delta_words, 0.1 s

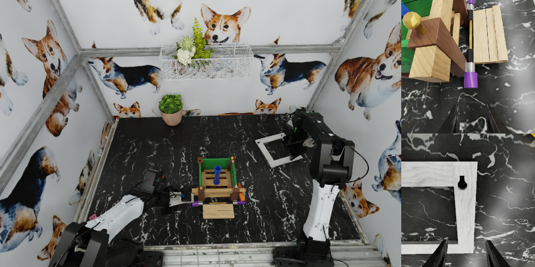R 414 831 564, 0 100 -1, 29 -1 -96, 47. L -79 822 327, 69 70 18, 4 21 -98, 32. Camera 891, -1 76 64, 100 1 0

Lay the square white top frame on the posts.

R down 23 away 1 tipaway 0 open 1 L right 0 tipaway 0 close 1
